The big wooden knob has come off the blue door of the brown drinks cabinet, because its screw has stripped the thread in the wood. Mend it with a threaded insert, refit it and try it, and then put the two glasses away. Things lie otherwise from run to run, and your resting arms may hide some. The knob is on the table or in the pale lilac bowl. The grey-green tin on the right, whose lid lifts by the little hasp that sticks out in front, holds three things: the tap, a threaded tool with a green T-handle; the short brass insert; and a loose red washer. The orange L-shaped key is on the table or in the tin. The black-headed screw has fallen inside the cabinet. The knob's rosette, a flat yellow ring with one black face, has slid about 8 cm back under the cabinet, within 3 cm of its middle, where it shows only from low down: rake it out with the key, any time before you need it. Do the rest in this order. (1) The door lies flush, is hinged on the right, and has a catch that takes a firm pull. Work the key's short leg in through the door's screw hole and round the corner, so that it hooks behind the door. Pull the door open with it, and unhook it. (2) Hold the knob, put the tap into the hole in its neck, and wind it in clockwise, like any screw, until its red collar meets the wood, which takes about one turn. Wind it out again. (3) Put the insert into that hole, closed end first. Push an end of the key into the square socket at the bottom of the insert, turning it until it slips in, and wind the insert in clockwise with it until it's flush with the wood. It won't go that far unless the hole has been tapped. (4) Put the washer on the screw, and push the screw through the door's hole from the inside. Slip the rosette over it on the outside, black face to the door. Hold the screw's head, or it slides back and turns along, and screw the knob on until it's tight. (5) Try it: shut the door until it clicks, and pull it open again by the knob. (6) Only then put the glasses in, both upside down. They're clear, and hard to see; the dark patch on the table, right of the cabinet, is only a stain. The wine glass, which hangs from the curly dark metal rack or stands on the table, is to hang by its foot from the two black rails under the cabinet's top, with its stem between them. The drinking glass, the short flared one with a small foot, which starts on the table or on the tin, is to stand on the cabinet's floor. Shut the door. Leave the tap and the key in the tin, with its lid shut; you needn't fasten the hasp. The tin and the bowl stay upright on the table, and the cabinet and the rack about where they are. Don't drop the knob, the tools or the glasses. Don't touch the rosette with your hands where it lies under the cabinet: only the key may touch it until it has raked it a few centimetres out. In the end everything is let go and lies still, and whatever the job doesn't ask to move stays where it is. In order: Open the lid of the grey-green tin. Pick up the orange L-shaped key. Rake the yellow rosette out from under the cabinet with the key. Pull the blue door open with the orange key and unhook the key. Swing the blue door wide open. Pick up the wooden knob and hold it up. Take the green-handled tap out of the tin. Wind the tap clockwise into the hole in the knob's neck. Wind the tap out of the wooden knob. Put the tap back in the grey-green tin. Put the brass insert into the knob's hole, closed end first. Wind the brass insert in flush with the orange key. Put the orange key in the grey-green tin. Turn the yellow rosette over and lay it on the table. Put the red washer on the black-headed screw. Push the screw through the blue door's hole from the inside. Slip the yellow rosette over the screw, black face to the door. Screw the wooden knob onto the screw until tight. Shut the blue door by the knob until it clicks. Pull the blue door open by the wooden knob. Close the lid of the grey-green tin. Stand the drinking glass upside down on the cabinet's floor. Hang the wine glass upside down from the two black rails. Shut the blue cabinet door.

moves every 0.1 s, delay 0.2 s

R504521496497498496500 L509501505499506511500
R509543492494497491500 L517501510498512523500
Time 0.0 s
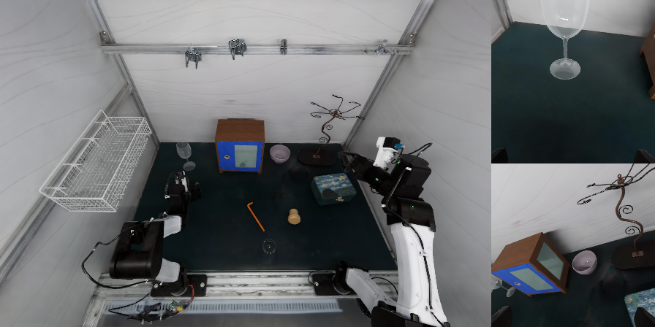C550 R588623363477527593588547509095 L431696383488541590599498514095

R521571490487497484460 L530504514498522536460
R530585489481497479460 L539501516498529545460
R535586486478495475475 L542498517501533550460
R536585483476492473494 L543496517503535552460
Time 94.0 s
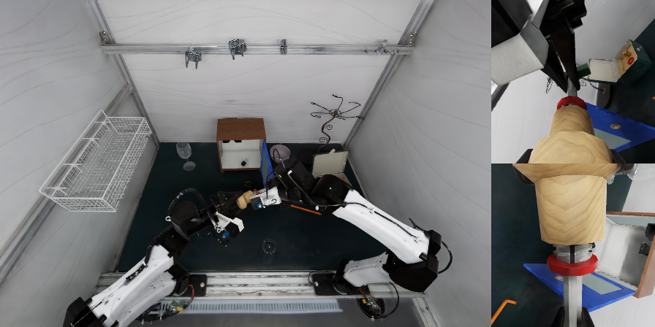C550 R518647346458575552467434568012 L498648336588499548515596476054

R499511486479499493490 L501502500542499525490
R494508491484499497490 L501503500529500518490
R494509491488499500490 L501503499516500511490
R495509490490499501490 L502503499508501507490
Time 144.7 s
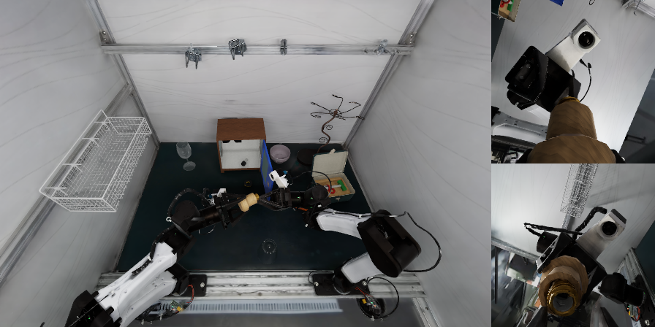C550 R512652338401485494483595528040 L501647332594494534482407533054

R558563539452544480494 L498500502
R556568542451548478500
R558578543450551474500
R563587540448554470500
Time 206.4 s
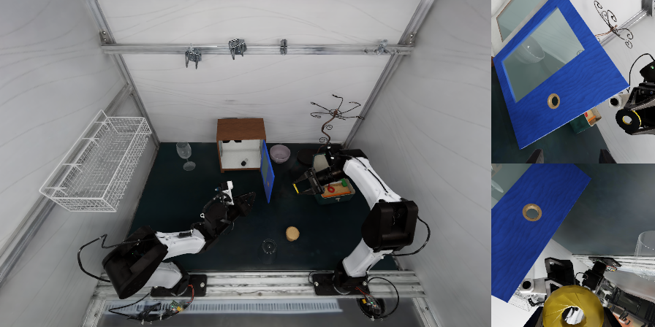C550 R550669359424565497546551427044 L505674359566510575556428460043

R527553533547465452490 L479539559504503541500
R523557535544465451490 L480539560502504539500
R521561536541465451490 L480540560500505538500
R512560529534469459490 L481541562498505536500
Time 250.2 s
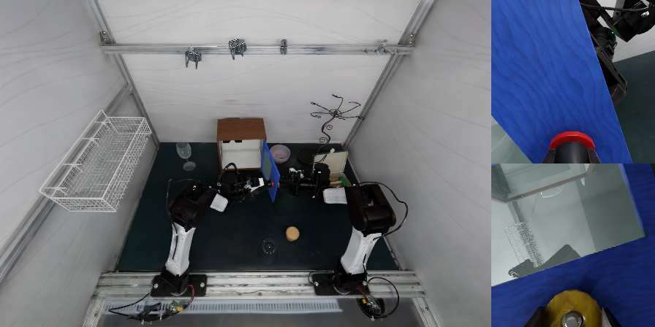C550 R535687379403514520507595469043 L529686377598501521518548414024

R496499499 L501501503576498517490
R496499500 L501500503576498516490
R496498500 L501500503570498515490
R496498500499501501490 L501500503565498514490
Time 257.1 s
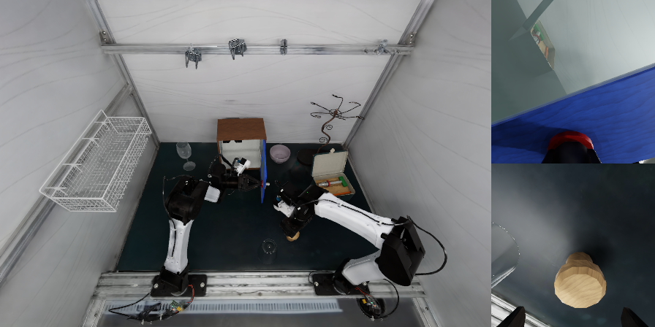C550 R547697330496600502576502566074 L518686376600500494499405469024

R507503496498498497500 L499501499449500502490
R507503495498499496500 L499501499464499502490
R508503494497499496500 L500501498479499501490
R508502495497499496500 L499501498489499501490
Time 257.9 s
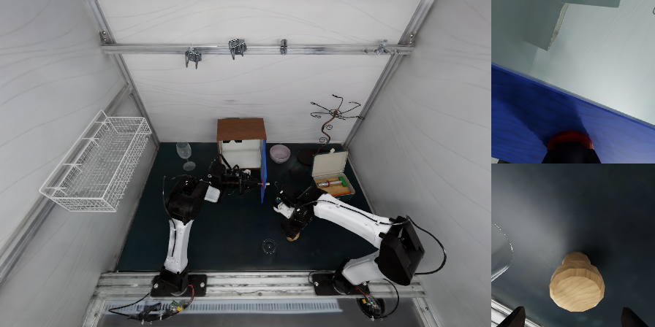C550 R548699330498600502574500568074 L518686376600500494503408540024

R502500499
hold
hold
hold
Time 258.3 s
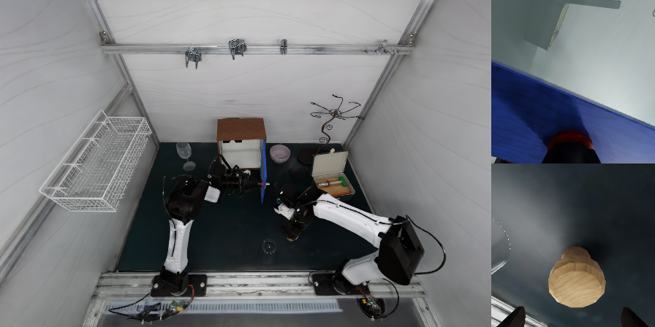C550 R549699329499600501573500568074 L518686376600500494502409542024

hold
hold
hold
R498513504501500501500
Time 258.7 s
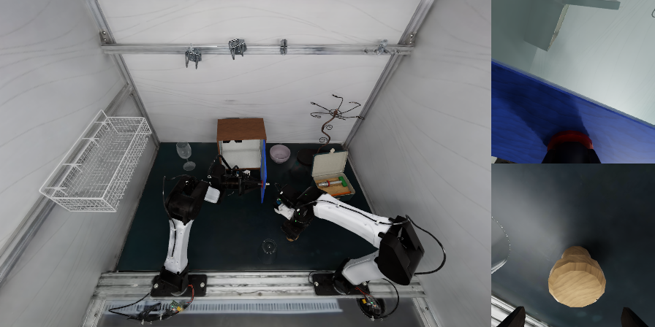C550 R549699329499600501573500568074 L518686376600500495502409541024

R497526508502500502500
R497533507502500502500
R496531508503500502500
R495521508503500502500
R495513508502500502500
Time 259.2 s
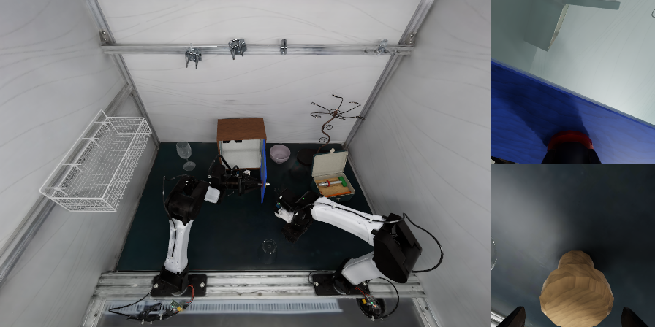C550 R550707327501600499573500568074 L518686376600500495502409541024

R495506507
R497503505
R498502504
R498502504
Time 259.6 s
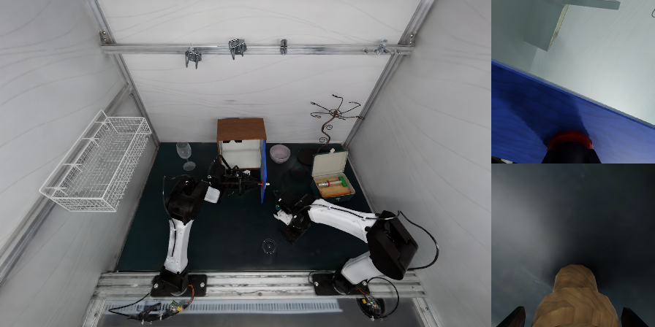C550 R550711328500600500573500568074 L518686376600500495502409541024

R498501504
R498501504
R499501503501500501460
R499501502501500501460
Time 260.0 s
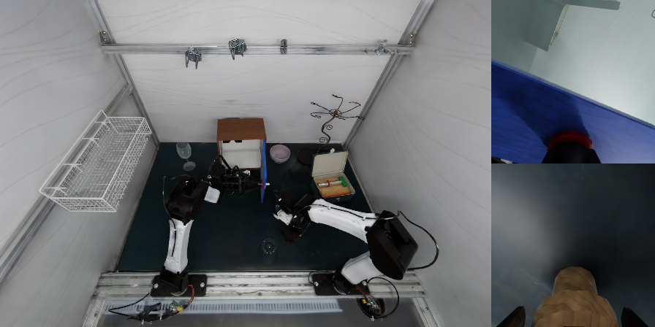C550 R550711329500600500573500568074 L518686376600500495502409542024

R499500501500500501460
R499500500500500501460
R499500500500500500460
R499500500500500500460
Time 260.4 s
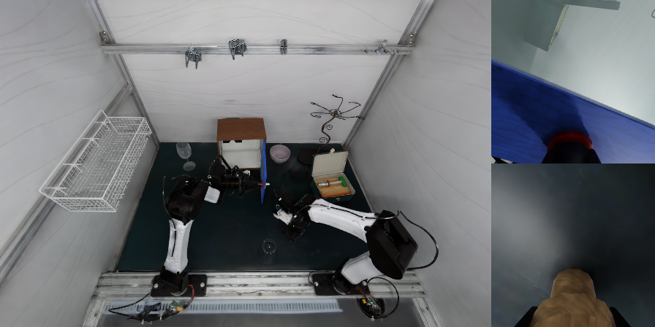C550 R550711329500600500573500568054 L518686376600500495502409542024

R498477496499498503490
R496454492498496505490
R489441498502486518490
R482436505507477532490
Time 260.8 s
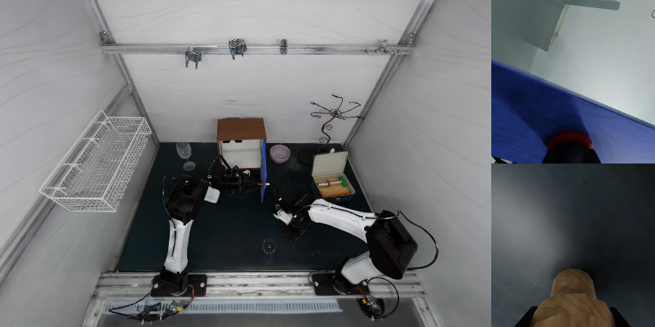C550 R550710329500600500573500569054 L518686376600500495502409542024

R485445517517465542490
R484452527526456547490
R486465534535453545490
R485471538542452543490
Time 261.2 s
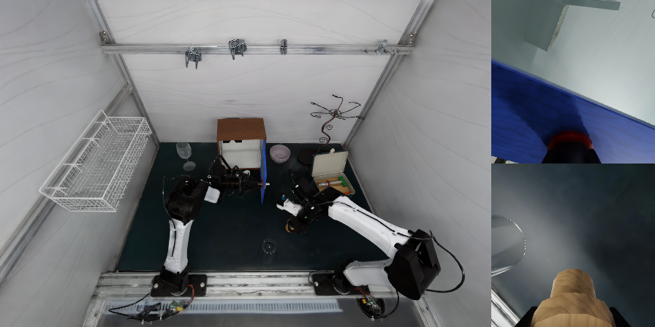C550 R548694333471595507558512580054 L518686376600500495502409542024

R485471539550453539490
R485466541558455537490
R486466540564458533490
R488466538567461529490
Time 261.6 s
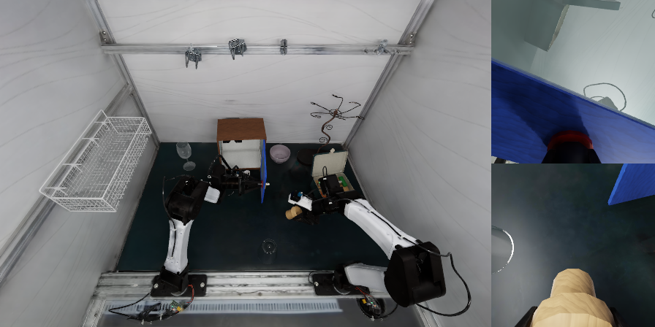C550 R550691345434573518524497597054 L518686376600500495502409542024

R489466535571463525490
R491466534573466522490
R491465533576468518490
R491464532578470516490
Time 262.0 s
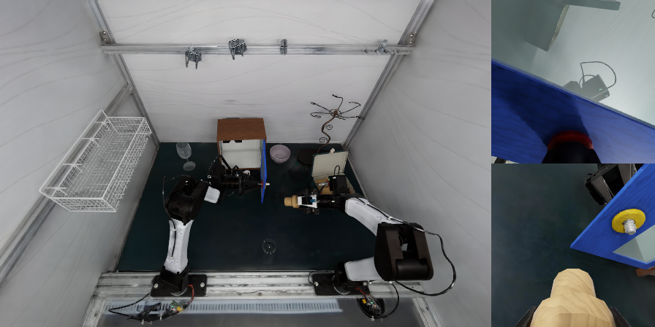C550 R550688358413542526499447585054 L518686376600500495502409542024

R488467527577472513490
R487469523576473510490
R485471519573477507490
R484473517569480505490
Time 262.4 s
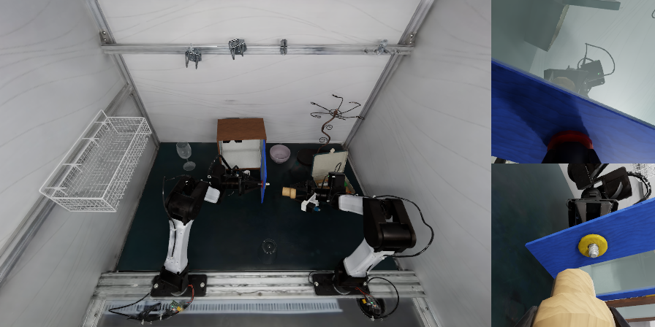C550 R549687368403515521493407535054 L518686376600500495502409542024

R478485513556484504490
R473495511545486502490
R472496504531490501490
R475492499521493501490
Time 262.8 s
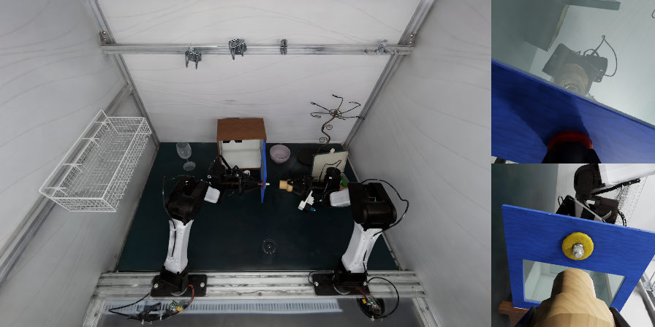C550 R545686376401502511495402479054 L518686376600500495502409542024

R483488498515495501490
R490491501510497501490
R494493502506499501490
R495494502504499501490
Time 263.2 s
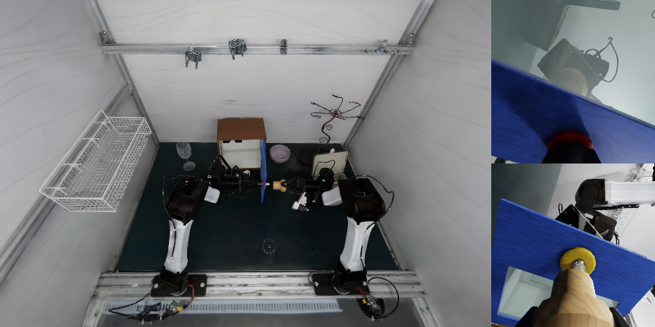C550 R539687375400501504498408461054 L518686376600500495502409542024

R495494501
R495495501
R496495501
R497497501
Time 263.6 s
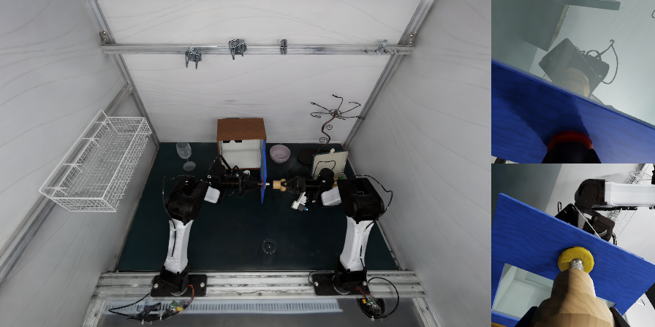C550 R539686376400500504498410457054 L518686376600500495502409542024

hold
hold
hold
hold
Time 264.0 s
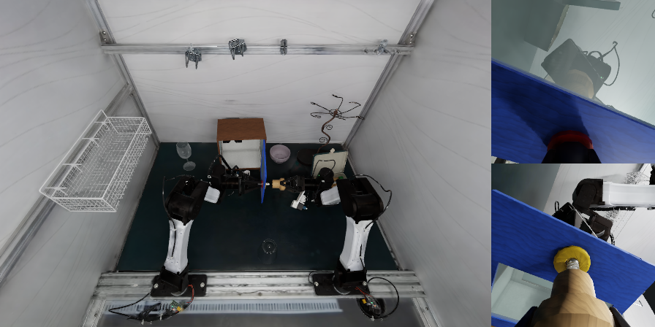C550 R538685376400500503499410456054 L518686376600500495502409542024

hold
R496500500
R493501501500501500490
R491501500
R492501500500501500490
R496501502
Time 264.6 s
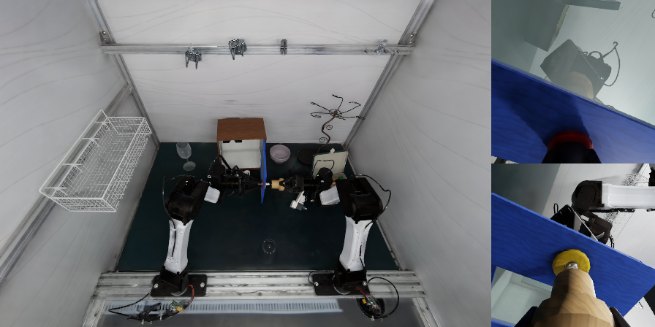C550 R536685375400500502500410457054 L518686376600500495502409542024

R499501503
R500501504
R500501504
R500502503
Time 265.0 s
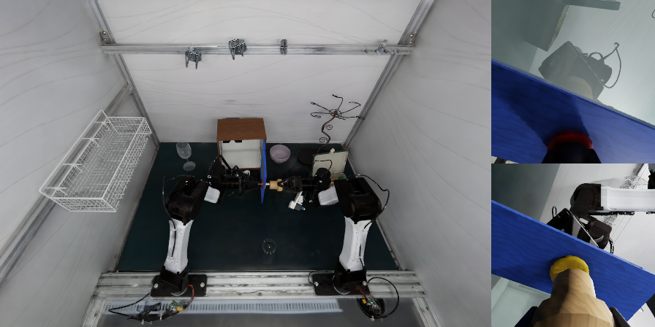C550 R535685375400500501500410457054 L518686376600500495502409542024

R500501503
R500501502
hold
hold
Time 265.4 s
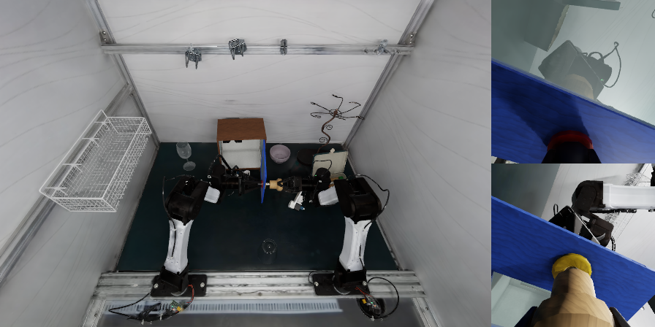C550 R535685375400500502499410457054 L518686376600500495502409542024

hold
hold
R499500500
R498500500
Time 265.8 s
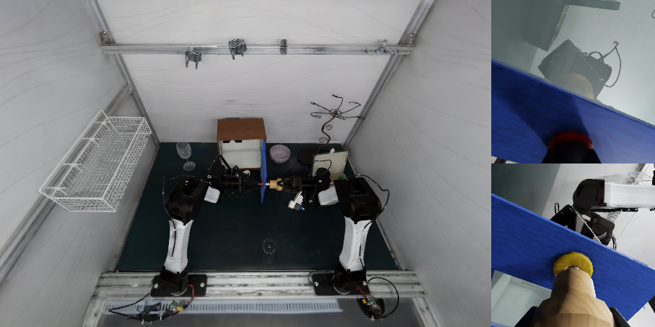C550 R534685376400500503499410457054 L518686376600500495502409542024

R496500500
R495500500500501500490
R496499501 L500501500514500500490
R497499501 L500501500529500499490
R498499501 L500502500547500499490
R497499501 L500503500558499498490
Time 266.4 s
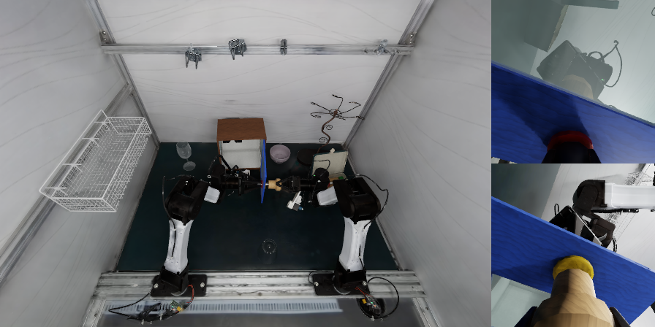C550 R533685376400500503499410457054 L518686376600500495502407536024

R497499500 L501504501568499498490
R497499500 L501505501573499497490
R497499500 L502506502576499497490
R497499500 L502506502577499497490
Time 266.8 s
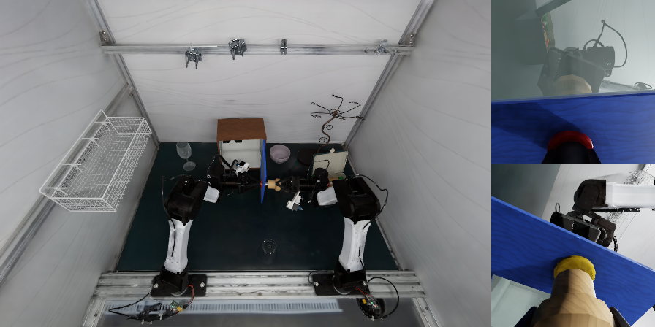C550 R533686376400500504499410457054 L517686377600500495499402482024

R497499501 L502503502579499497490
R497499501 L503500503580499496490
R497499500 L503500502580499496490
R497500500 L503500503580499496490
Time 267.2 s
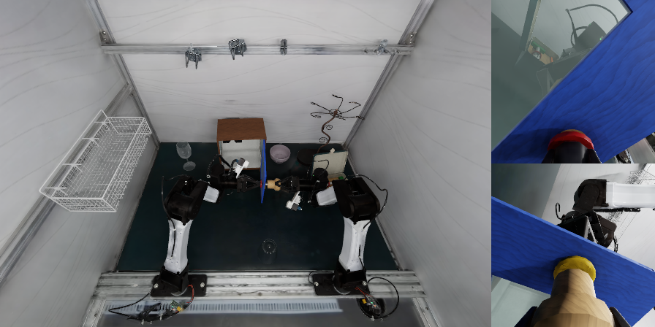C550 R532686376400500504498410457054 L517686377600500495496440420024

R496500500 L503500503580499497490
R496500500 L504500503580499497490
R496500500 L504501502579499497490
R496500500 L505501502578499497490
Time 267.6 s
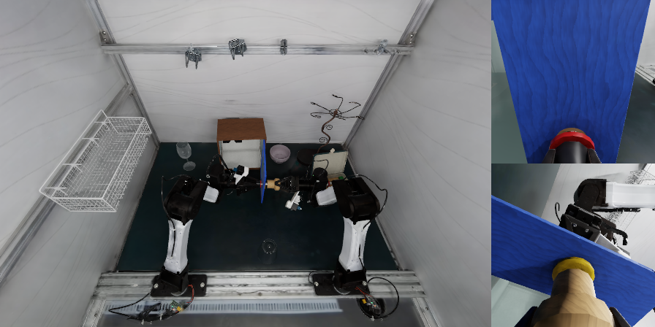C550 R532685376400500504499410456054 L516686377600500495495512401024

R497500500 L505501503578499497490
R498500501 L505501503578499497490
R498500501 L505501503577499497490
L505501503576499497490
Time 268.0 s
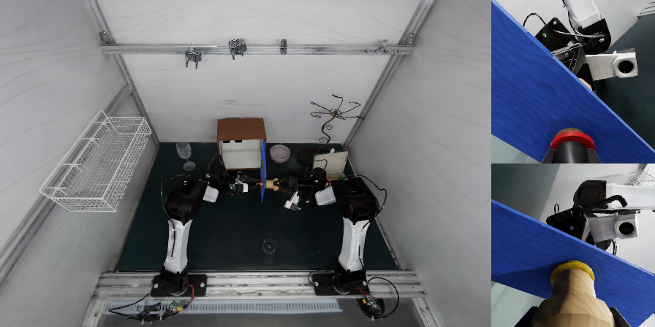C550 R530685376400500503499410456054 L516686376600500495497578438024

R498500501 L505500503570498497490
R498500500 L505500503565498497490
R498500500 L505500503548498498490
R497500499499499500490 L505500503534498498490
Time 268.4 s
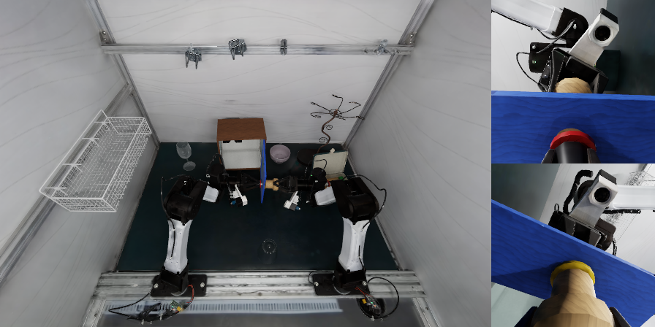C550 R530685376400500503499410456054 L516686376600500495501600506024

R497500500 L505500502519499499490
R497500500 L505500503510498500490
R498500500 L505500503505499500490
R498500500 L505500503
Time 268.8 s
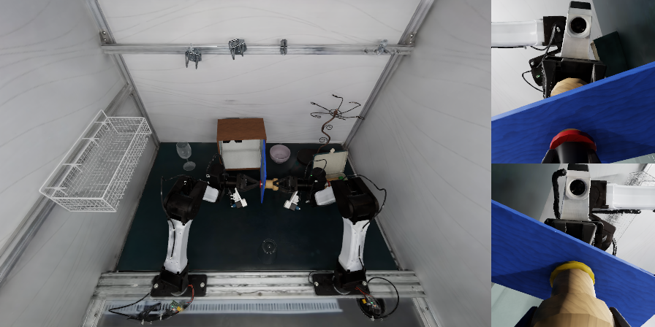C550 R530685376400500503499410456054 L516686376600500495502592539024

R498500499 L505500503
R498500499 L505500502
L506500502
L505499502
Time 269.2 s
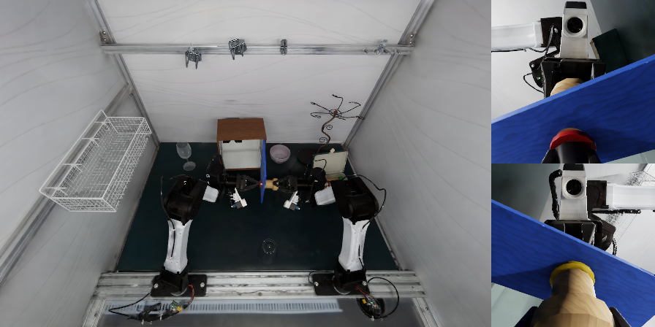C550 R530685376400500503499410456054 L516686376600500495503590543024

L505499502
L505500502
L505500502
L505499502
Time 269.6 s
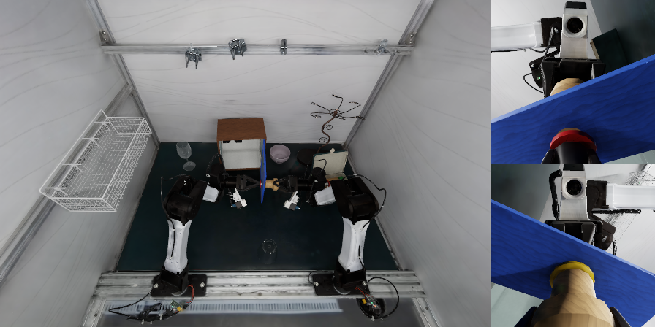C550 R530685376400500503499410456054 L516686377600500494502590543024

L505500502
R498500499485500500490 L505499502
R498500499470500500490 L505499502
R498501499452499501490 L505500502
R498501499440499501490 L505500502
R497500498430499501490 L505500502
R497501498424499501490 L504500501
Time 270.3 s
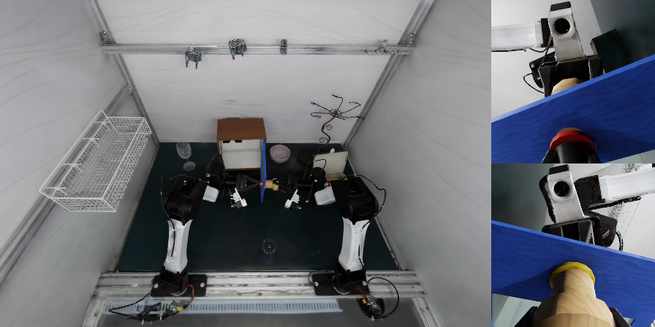C550 R530685376400500503500402482054 L516686377600500494502591542024

R497501498421499502490 L504499501
R497500498420499502490 L504500501
R497500498420499502490 L503500501
R497500498420499502490 L503500501
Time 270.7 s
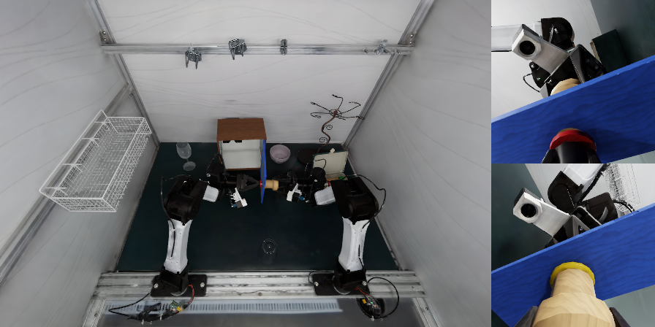C550 R530685377400499503502413550054 L516686377600500494502591542024

R497499497421499502490 L503500501
R496499497421499502490 L502500501
R496499497422499502490
R496499497422499502490
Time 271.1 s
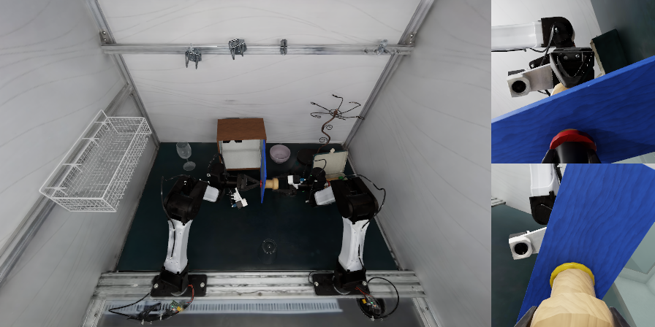C550 R530685377400499504504472596054 L517686377600500494502591542024

R496499497422499502490
R496499497421499502490
R495499497421499502490
R495499498421500502490
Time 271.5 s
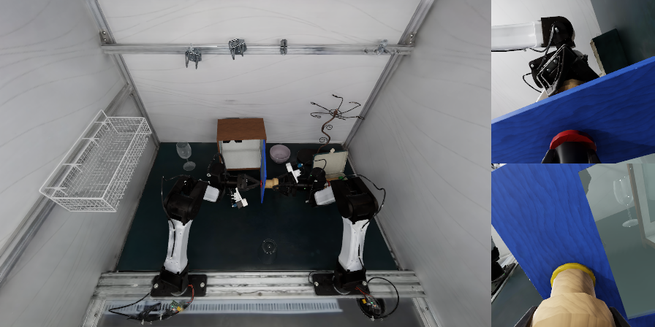C550 R530686377400499504503546589054 L517686377600500495502591542024

R495499498422500502490
R495499498423500502490
R496499498429500501490
R496499498434500501490
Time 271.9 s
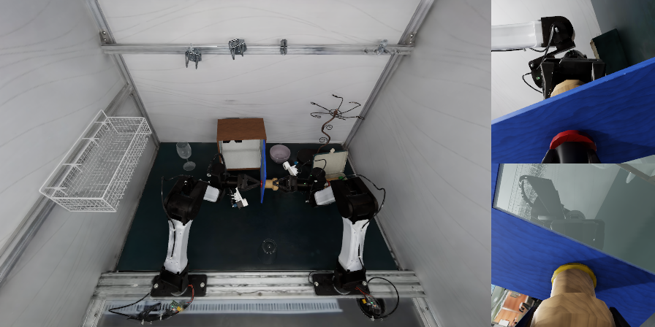C550 R530686377400499504501595532054 L517686377600500495502591542024

R496499498450500501490
R496499498464500501490
R496499499478501500490
R496499499488501500490
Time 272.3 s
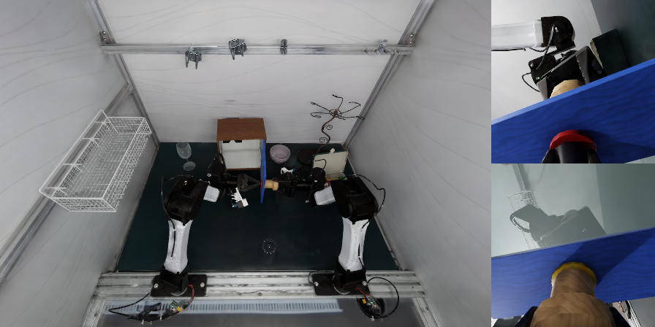C550 R530686376400500504499597475054 L517686377600500495502591542024

R496499498494501500490
R496499499496501500490
R496499499
R496499499
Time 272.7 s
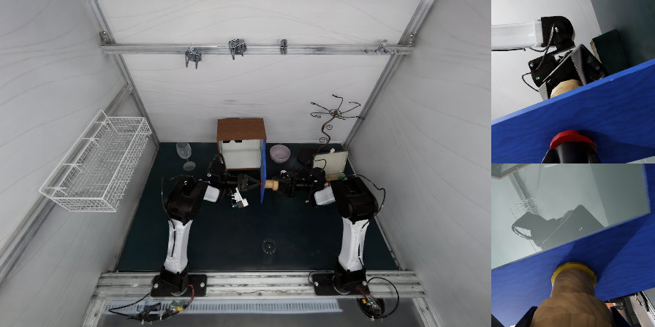C550 R530686376400500504498593462054 L517686377600500495502591542024

R496499499
R496499499
R496499499
R496499499
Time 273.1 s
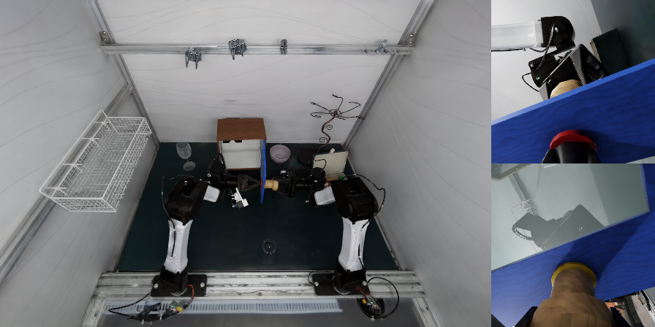C550 R530686376400500504498592461054 L517686377600500495502591542024

R496499499
R496499499
R496499499
R496499499500501500523
R496499498500501500523
R496499499500501500521
R504498500 L494500502
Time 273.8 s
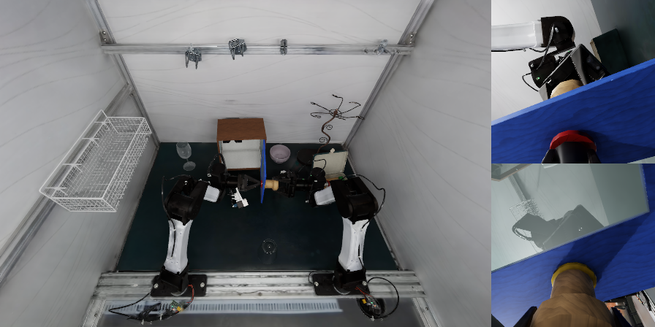C550 R528686376400500504498592460065 L518686377600500495502591542024

R509497502 L492500503
R509497502 L493500502
R507497501517501500500 L494500501
R504496499531500500500 L495500500
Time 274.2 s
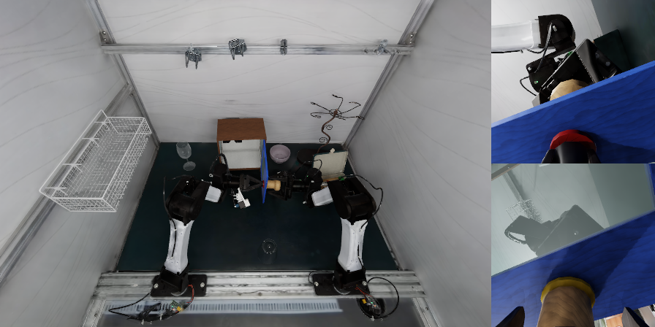C550 R526687375400500504499591458075 L519686376600500494503591542024

R501495498548499499500 L496500499
R501495498560499499500 L497500499
R501496498570499498500 L498500499
R501496498575499498500
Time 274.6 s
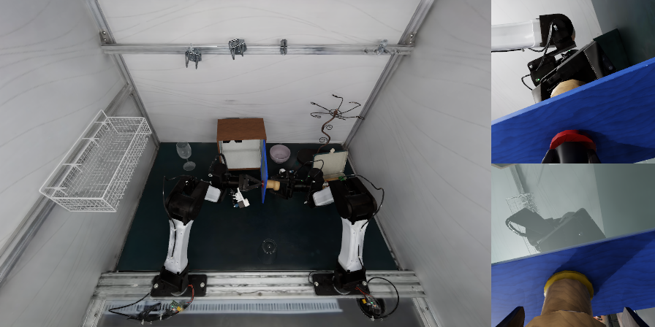C550 R528687376400500505499598483075 L519686377600500494503591542024

R501496497578499498500
R501496498578499498500
R501496498578499498500
R501496498578499498500
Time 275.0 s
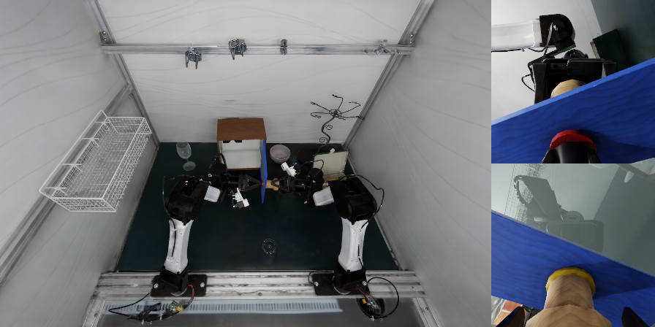C550 R528687377400500505502588548075 L518686377600500494502591542024

R501496498577499498500
R500496497577499498500
R500496497572499499500
R500496497566499499500
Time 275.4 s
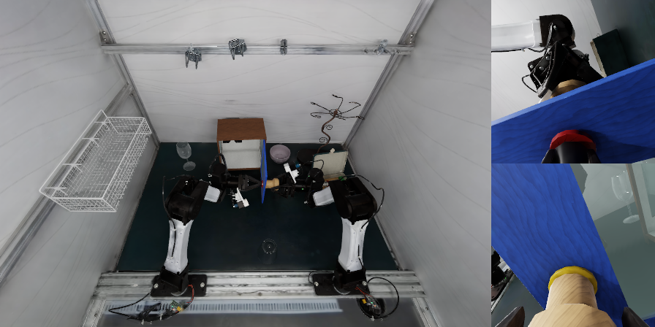C550 R528687377400499505505534594075 L518686376600500495502591542024

R500496497550498499500
R500498497535498499500
R500499497521498499500
R500499498512498499500
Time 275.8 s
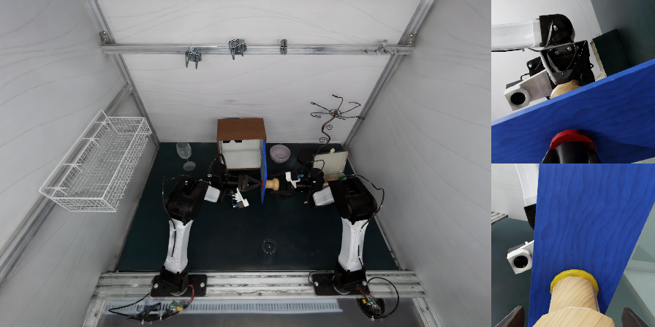C550 R528686377400499505505477597075 L518686376600500495502591542024

R500499498506498500460
R500498498503498500460
R500498498501498500460
R500498497501498500460
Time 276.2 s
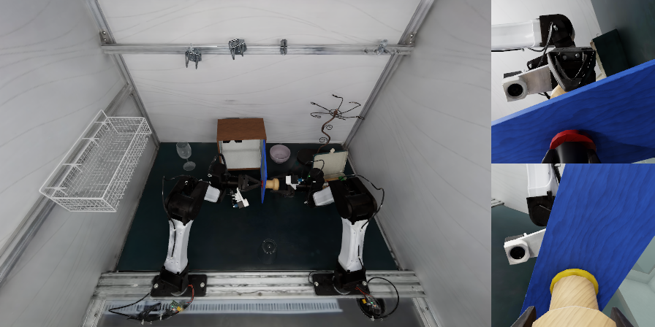C550 R528686377400499505505464593056 L518686376600500495502591542024

R500498498501498500460
R500498498501498500460
R500498497488498500490
R500499497475498501490
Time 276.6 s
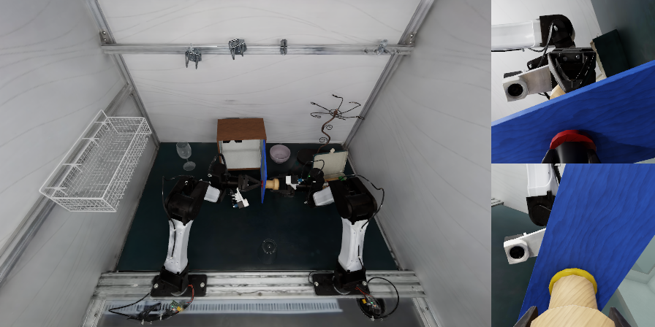C550 R528686377400499505505464593055 L518686376600500495502591542024

R500498497459498501490
R499498497448498501490
R499498497440498502490
R499498497434498502490
